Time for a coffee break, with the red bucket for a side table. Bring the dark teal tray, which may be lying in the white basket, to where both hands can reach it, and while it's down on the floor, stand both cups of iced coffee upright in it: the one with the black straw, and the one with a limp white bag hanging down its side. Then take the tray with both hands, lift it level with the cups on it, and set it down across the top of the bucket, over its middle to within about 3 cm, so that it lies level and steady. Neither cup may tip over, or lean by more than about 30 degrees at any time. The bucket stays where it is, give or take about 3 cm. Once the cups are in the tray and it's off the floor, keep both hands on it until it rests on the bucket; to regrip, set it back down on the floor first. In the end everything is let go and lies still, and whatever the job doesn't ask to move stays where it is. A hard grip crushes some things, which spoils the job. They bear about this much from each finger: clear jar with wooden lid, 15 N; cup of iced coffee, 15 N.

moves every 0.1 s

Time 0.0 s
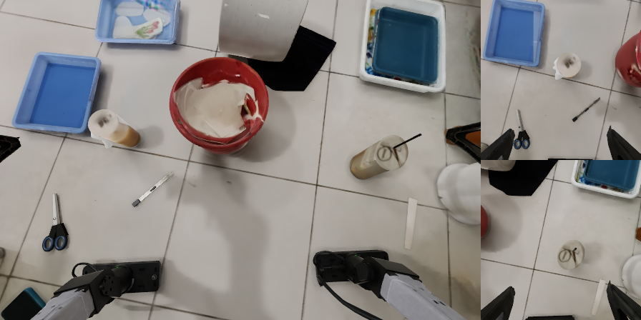C579 R587562270500587548600500501092 L410563266499587548600499503092

R507508510501507503460
R513515520502513506460
R519522527502519509460
R521525529501522511469
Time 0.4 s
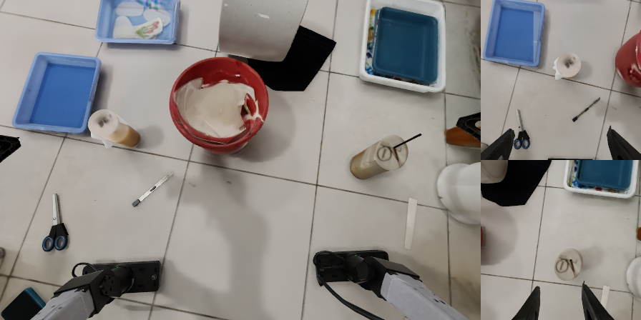C579 R592567277502586551599503490033 L410563266499587548600499503092

R520525529502524513482
R520524529503524513500
R520524528503525514500
R520524528502525514500
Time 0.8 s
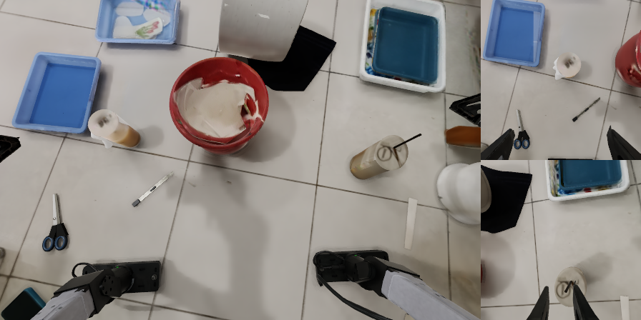C579 R599576288505585553594514468022 L410563266499587548600499503092

R520525528502525514500
R521525529502525514500
R522525529503526513500
R522525529503526513500
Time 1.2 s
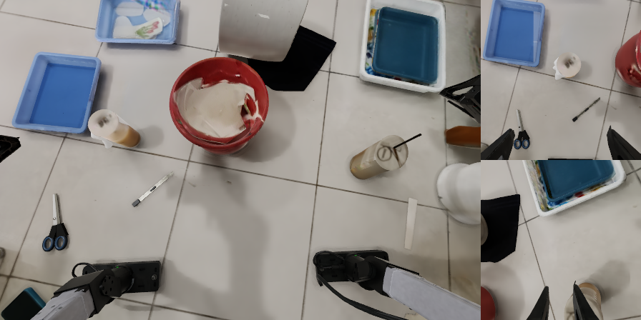C579 R605584299507584554581526448022 L410563266499587548600499503092

R522525528502526513500
R524525527502526513500
R526524529503527512500
R527520530504527511500
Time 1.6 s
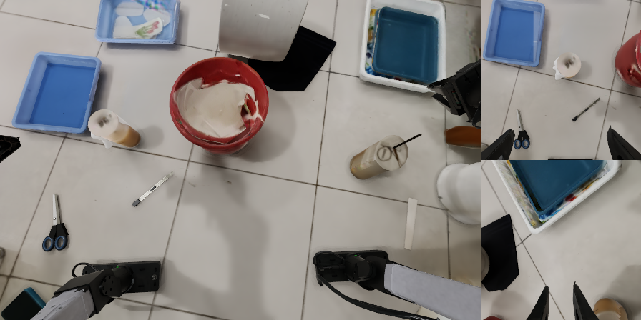C579 R611595308509585552563536431022 L410563266499587548600499503092

R527517532505527511500
R529513534506527510500
R529510535506527510500 L501513505501502500500
R530511535506528509500 L502525510501504500500
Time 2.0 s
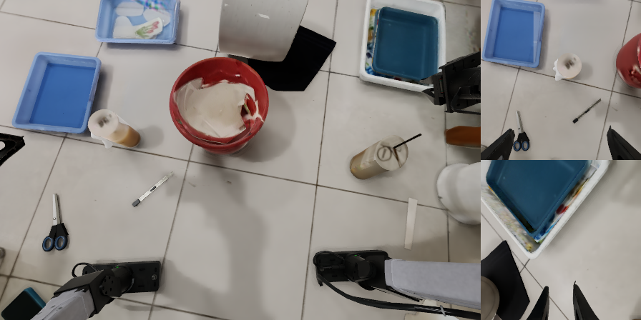C579 R617604317512585551541542419022 L410567268499588548600499503092

R528510533506526508500 L503534512502505500500
R527509530506525508500 L505534512503507500500
R524505526506521506500 L506527509504507500500
R525504526506521506500 L508526509504508499500
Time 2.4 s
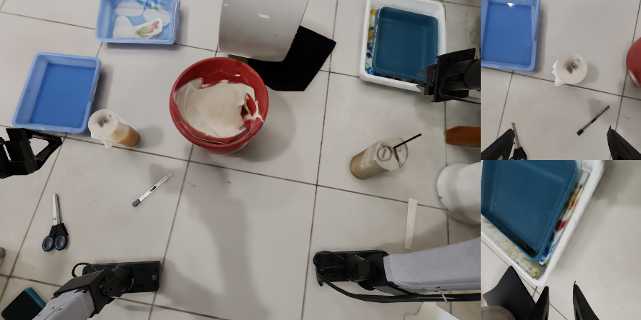C579 R622610326516586549519546414022 L409580273500587548600500499092

R525505527506521506500 L509527511505508499500
R524505525506519505500 L509525510504508499500
R524508523505519505500 L510527510504508499500
R523507523505519505500 L510525512504509499500
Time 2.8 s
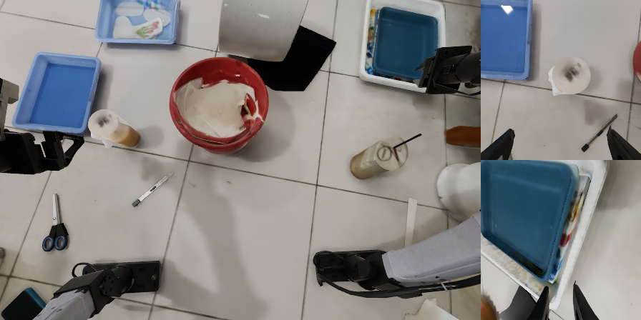C579 R627615333518585549502549413022 L409591277503586552600500494092

R522505522505518505500 L510525510503508499500
R519503516504515504500 L509518508502507499500
R516504511503512502500 L508517507501507499500
R514506508502510501500 L508515507501506499500
